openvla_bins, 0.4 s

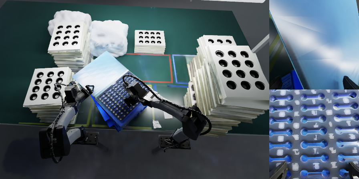R -29 49 933, -43 2 90, 71 -61 35, 93. L -330 5 987, 25 -42 87, 72 -52 -46, 93. Camera 1142, 2 -48 -88

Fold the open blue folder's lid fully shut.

127 128 127 130 128 128 255 132 109 120 136 158 114 255
